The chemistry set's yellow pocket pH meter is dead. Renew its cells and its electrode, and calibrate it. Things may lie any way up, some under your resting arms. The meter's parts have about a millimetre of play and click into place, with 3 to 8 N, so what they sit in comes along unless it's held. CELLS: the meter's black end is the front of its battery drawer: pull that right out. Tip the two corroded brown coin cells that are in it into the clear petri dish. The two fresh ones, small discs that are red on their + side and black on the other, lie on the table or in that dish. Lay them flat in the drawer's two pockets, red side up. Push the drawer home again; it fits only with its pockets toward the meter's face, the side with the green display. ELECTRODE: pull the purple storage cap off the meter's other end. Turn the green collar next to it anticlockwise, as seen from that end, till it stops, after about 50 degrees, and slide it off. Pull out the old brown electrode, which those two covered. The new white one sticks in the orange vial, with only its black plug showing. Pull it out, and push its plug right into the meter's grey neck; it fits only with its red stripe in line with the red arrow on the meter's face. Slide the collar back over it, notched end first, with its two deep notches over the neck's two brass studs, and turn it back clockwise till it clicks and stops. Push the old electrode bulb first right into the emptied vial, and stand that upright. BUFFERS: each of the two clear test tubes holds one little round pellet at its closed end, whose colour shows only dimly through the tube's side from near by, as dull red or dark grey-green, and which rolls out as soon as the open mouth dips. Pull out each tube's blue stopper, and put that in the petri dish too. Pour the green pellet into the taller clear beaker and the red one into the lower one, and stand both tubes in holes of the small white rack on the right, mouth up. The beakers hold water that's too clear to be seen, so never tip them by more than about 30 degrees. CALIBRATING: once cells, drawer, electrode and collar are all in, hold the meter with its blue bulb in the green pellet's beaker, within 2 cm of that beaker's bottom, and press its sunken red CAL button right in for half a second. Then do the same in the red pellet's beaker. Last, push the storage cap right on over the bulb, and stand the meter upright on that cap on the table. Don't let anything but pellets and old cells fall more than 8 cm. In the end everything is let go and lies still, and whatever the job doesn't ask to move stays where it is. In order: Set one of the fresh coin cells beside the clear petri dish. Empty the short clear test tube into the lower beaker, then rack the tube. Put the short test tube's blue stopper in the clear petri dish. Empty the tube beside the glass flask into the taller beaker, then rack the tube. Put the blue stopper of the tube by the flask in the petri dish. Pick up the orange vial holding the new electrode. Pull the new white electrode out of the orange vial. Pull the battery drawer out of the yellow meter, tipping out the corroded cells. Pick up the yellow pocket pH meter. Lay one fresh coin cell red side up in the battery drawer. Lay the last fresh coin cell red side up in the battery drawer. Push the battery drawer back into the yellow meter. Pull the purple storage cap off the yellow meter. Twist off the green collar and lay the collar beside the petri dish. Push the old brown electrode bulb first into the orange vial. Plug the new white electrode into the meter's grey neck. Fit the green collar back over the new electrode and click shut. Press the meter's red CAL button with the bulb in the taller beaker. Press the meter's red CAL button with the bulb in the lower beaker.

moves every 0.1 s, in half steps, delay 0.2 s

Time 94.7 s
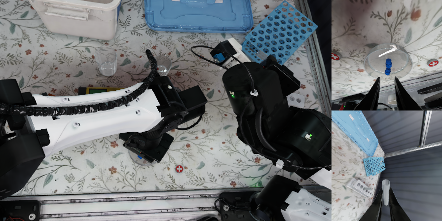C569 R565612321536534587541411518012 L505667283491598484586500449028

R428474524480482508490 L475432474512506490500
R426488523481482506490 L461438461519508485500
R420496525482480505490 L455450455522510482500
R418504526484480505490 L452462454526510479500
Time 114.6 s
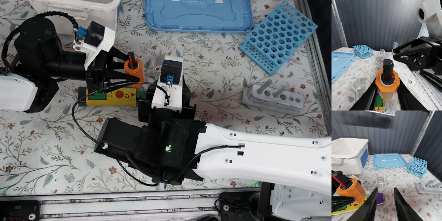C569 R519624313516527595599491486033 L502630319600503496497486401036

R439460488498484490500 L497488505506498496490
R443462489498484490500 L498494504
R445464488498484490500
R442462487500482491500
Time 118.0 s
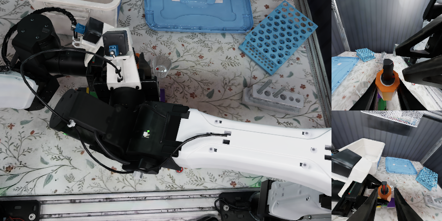C569 R499614317503530595598483503033 L502628320600501497497491400036

R494514517
R492514516
R488516514
R488520514
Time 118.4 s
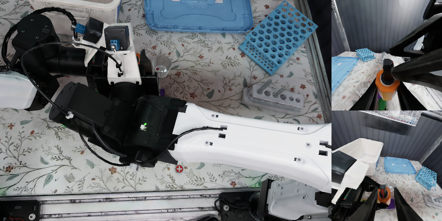C569 R500614319505530595599483500033 L502628320600501497497491400036

R488522510497496496500
R488524505496496496500
R486524502496496496500
R487520500496496496500
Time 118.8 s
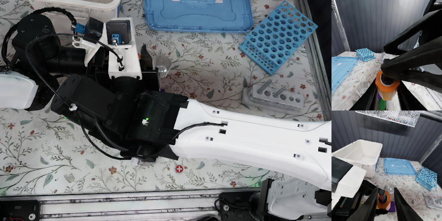C569 R500614321506529596599483499033 L502628320600501497497491400036

R487520500496496496500
R487520500496496496500
R487520500495496497500
R489514499
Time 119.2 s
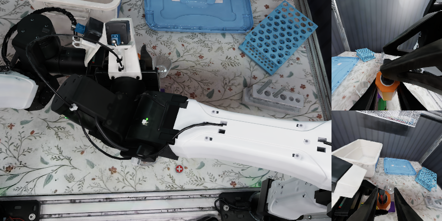C569 R500615321506529595598482500033 L502628320600501497497491400036

R494506499
hold
hold
hold
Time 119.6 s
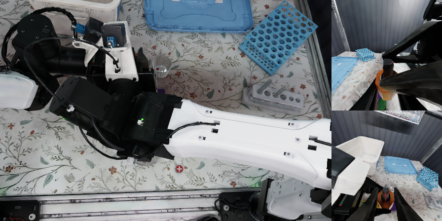C569 R499617321505531595598481501033 L502628320600501497497491400036

hold
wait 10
R502500501503500499466
R500500500502500501466
R502500501502500501487
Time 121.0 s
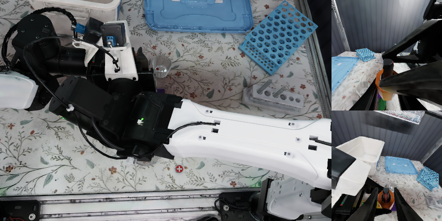C569 R498617321504531595598481502023 L502628320600501497497491400036

R502500501500500500489
R502500501502500501489
R500500500502500501489
R500496500 L501510498496500503490
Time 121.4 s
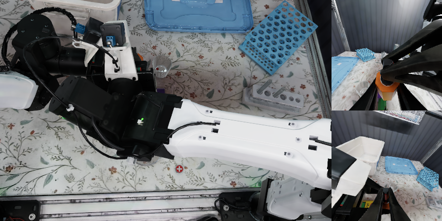C569 R498617322504531595598481502012 L502628320600501497497491400036

R500492500503502504490 L500520496491502504490
R498488499504502506490 L501528494486502506490
R497484501504502509490 L500538491482502509490
R497480501506502510490 L500544491479502510490
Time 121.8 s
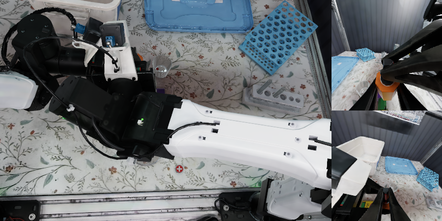C569 R498617322504531595598481502012 L502628320600501497497490400036

R497476501506502510490 L499550488477502511490
R496472503507504513490 L500552487475502510490
R496468503509504513490 L501556485472502511490
R496464503511504514490 L499558484471504513490
